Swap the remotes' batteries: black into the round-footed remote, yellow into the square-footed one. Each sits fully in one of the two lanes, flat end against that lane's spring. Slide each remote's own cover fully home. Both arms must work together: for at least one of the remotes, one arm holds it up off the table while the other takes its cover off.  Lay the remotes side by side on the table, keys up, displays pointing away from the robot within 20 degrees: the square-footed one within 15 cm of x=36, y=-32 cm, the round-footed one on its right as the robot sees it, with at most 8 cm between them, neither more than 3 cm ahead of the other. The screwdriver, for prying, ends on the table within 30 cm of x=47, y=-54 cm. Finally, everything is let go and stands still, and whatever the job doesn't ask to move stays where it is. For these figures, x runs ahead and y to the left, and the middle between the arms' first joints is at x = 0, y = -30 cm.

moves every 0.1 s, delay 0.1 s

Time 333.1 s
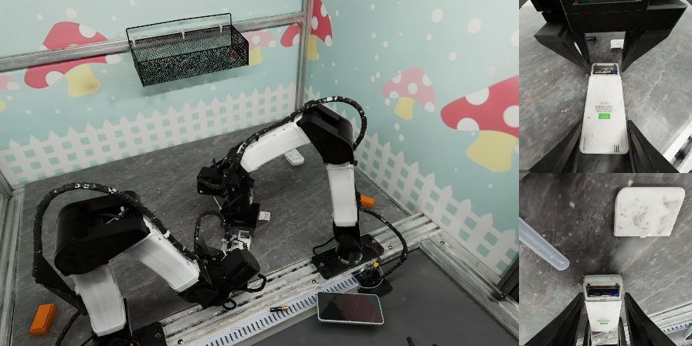C539 R487685409504600498599496484052 L483688387513558580599500484054

R498495502
R497494502
R497494502
R497494502
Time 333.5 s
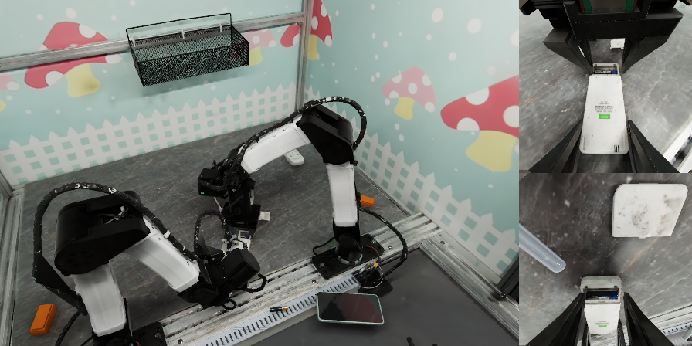C539 R488686409504600498599495484051 L483688387513558580599500484054

R498494502
R497493502
R497493502
R498493502
R498494502
R498494502
R498494502
R498494502
R498495501
R499497501
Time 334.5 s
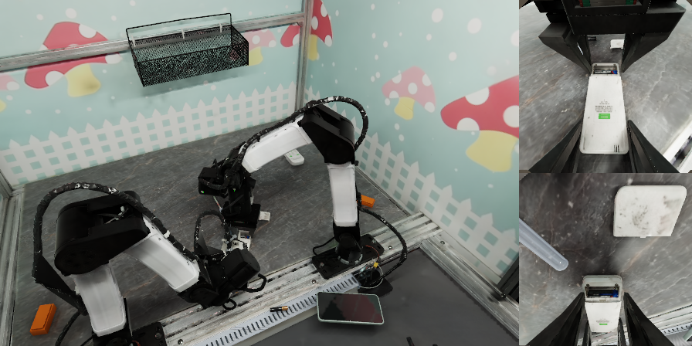C539 R487685409503600498599497484051 L483688387513558580599500484054

R499498501
hold
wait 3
R500501501
R500503500
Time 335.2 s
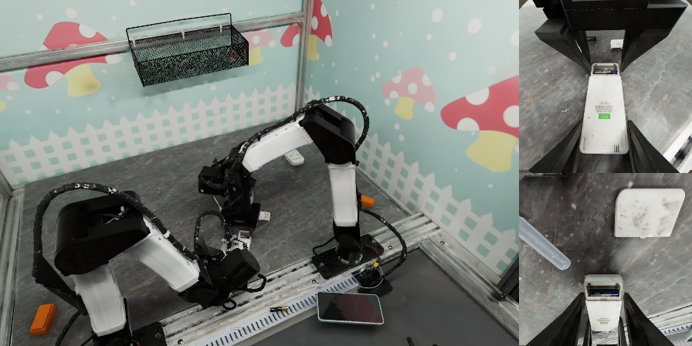C539 R487685409502600499599498484051 L483688387513558580599500484054

R501506500
R501507500
R501509499
R502511499
R502510499
R503510499
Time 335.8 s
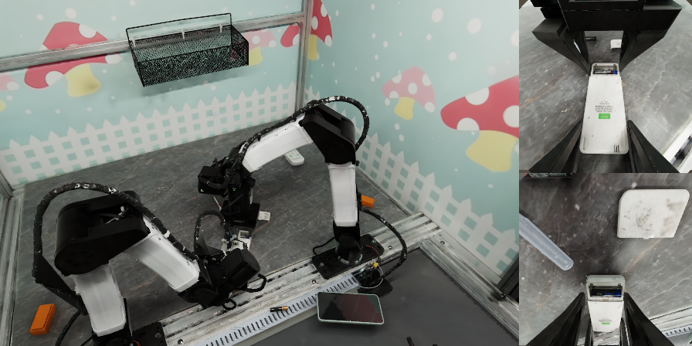C539 R486685409501600499599499484051 L483688387513558580599500484054

R503509499
R503509499
R504509499
R504509499
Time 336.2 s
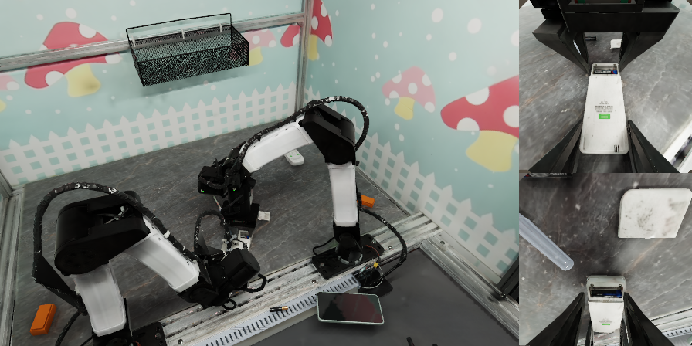C539 R486685409501600500599499484051 L483688387513558580599500484054

R504508499
R502506499
R501504499500499499495
R501503499500499499495
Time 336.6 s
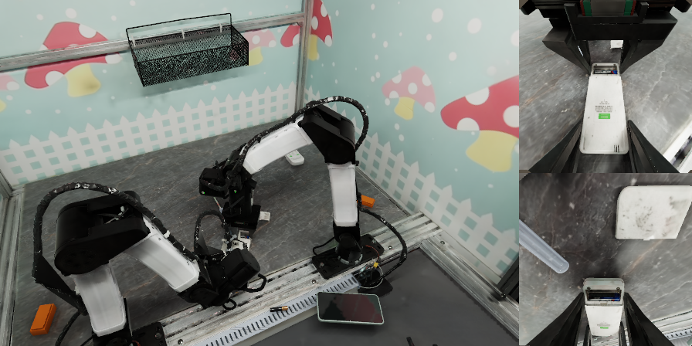C539 R487686409501600499599499484050 L483688387513558580599500484054

R501503500500500499490
R501503500500500499495
R501503500500500499490
R502503499500500498491
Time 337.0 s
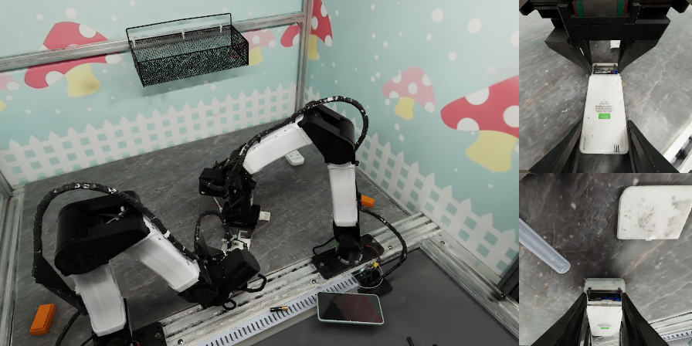C539 R487686409501600500599499484045 L483688387513558581599501484054

R502503500500500498495
R501503500500500499493
R502503500500500499495
R501503500500500499495
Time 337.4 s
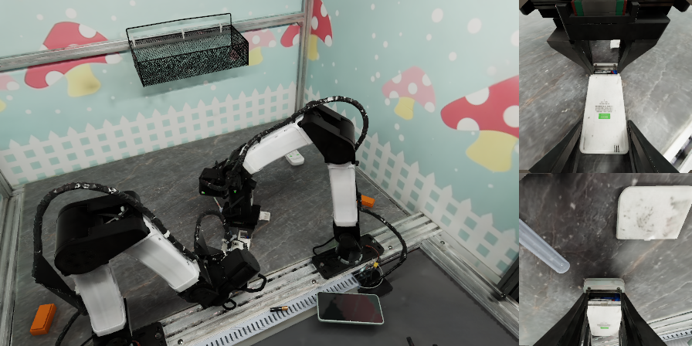C539 R487686409501600500599499484042 L483688387513558581599501484054

R501503500500500499505
R502503500
R502503500
R501503500
R501503500
R502503500
R501503500
R502503500
R501503500
R501503500
R501503500
R502503500
R502503500
R502503500
R501503500
R502503500
R501503500
R502503500
R501499500
R502496500
R502493500
R501490500
R501483500
R502476500
R505470501
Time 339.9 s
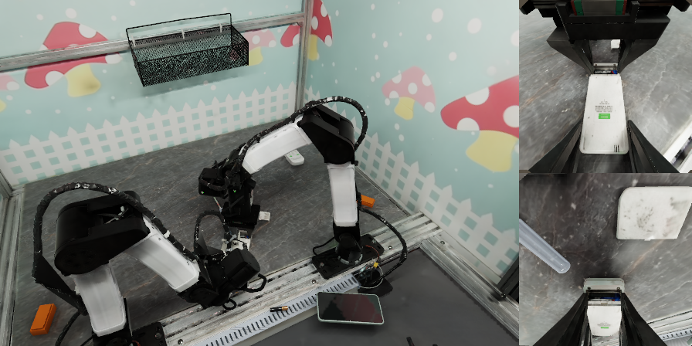C539 R487686409502600499599498484042 L483688387513558581599500484054

R509466502
R526474508
R541481515
R554489520500500503500
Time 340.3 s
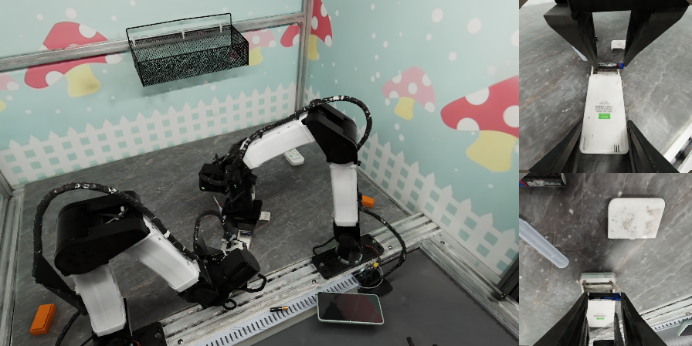C539 R491682410504600499599495484042 L483687387513558581599500485054

R555495520500499503500
R536498514501497504500
R518500509501496505500
R502502505502496506500
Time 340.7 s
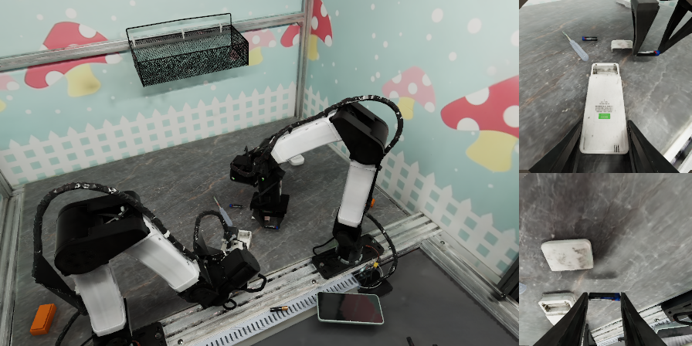C539 R509683416507600498598493481042 L483688387513558581599500485054

R496503504502497506500
R494502503502498506500
R493502504502499506500
R494502503501499505500
